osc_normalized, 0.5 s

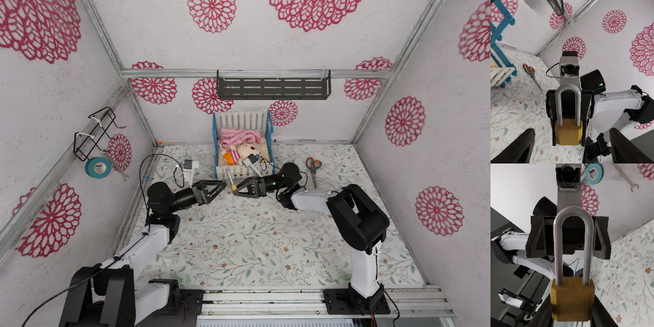R 293 89 232, -30 95 8, 61 25 -75, 35. L 302 139 262, 42 -91 3, -60 -25 76, 77. Camera -57 52 804, 64 1 -77, 0 -100 -1

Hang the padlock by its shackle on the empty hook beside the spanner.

[0.000, 0.000, 0.000, -0.003, 0.004, 0.000, 1.00, 0.033, -0.068, -0.007, -0.011, -0.001, 0.026, -0.69]
